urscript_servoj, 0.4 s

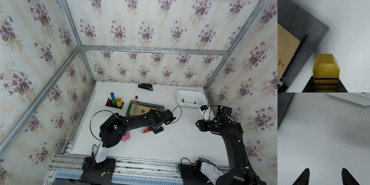R joints -17 63 53 -55 -15 -28, 254 -332 168, 48 12 -87, 26 -97 1, 50. L joints -60 115 90 -53 -12 5, 249 -44 87, 29 -7 -95, -86 -45 -23, 30. Camera -127 58 889, 65 4 -76, 7 -100 1
servoj([-0.2938, 1.0910, 0.9237, -0.9535, -0.2543, -0.4818]) # right
rq_move(120) # right
servoj([-1.0411, 1.9986, 1.5688, -0.9251, -0.2176, 0.0957]) # left
rq_move(174) # left

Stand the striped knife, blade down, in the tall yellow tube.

rq_move(118) # right
servoj([-0.9805, 1.8480, 1.3569, -0.6900, -0.4349, -0.1044]) # left
rq_move(193) # left
